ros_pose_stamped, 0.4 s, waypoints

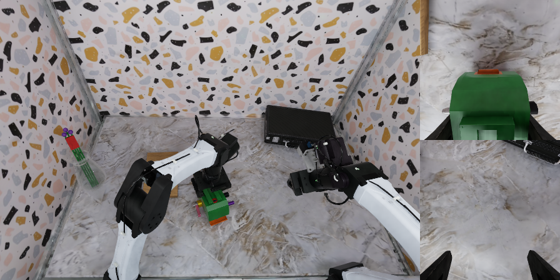R 292 -237 175, 51 11 -85, 23 -97 1, 87. L 304 57 79, 7 4 -100, 35 -94 -1, 74. Camera -136 88 848, 66 -4 -75, -2 -100 3
right_pose: {position: {x: 0.2917, y: -0.2373, z: 0.1754}, orientation: {x: -0.956, y: -0.114, z: -0.271, w: 0.026}}
right_gripper: {position: 0.0871}
left_pose: {position: {x: 0.3043, y: 0.0572, z: 0.0789}, orientation: {x: -0.983, y: -0.178, z: -0.038, w: 0.012}}
left_gripper: {position: 0.0739}

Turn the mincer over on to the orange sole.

right_pose: {position: {x: 0.2920, y: -0.2369, z: 0.1746}, orientation: {x: -0.956, y: -0.113, z: -0.269, w: 0.028}}
right_gripper: {position: 0.0870}
left_pose: {position: {x: 0.3052, y: 0.0567, z: 0.0661}, orientation: {x: -0.982, y: -0.183, z: -0.038, w: 0.013}}
left_gripper: {position: 0.0335}
